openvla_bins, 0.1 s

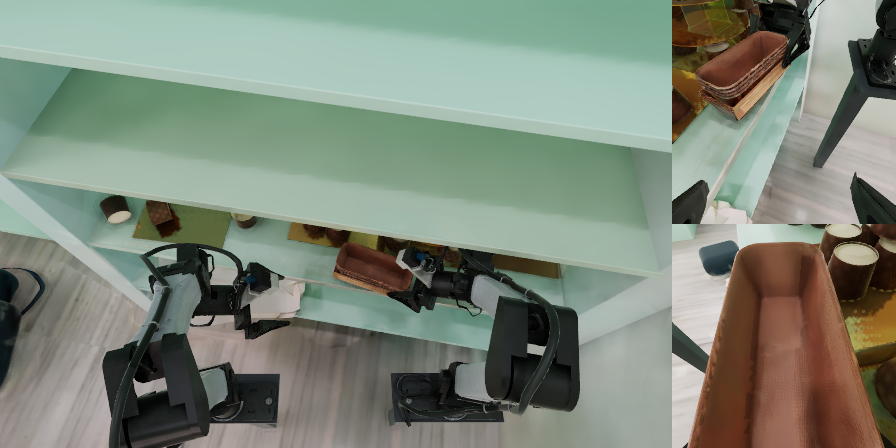R 140 125 925, -79 -2 61, 39 -79 47, 75. L -112 155 832, 88 9 47, 16 86 -48, 92. Camera 917, 2 -48 -88

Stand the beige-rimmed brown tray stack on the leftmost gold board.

128 128 127 129 128 128 194 128 128 128 128 128 128 255
